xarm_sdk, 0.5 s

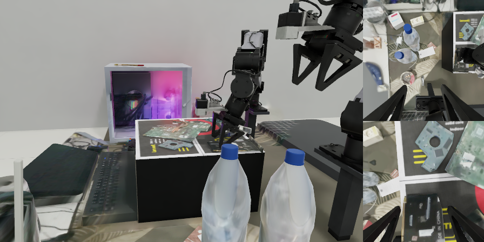R 311 126 240, 42 -4 -91, -8 -100 0, 91. L 213 363 447, 41 -1 -91, -1 -100 1, 68. Camera 543 806 507, -16 -94 -29, -99 16 1
right.set_servo_cartesian([311.1, 125.6, 240.4, 179.7, -24.8, -4.4])
right.set_gripper_position(843)
left.set_servo_cartesian([212.9, 363.3, 447.5, 179.5, -24.2, -0.1])
left.set_gripper_position(632)

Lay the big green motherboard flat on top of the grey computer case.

right.set_servo_cartesian([325.2, 92.2, 311.4, 177.7, -23.6, 16.7])
right.set_gripper_position(850)
left.set_servo_cartesian([212.9, 363.3, 447.5, 179.5, -24.3, -0.1])
left.set_gripper_position(637)
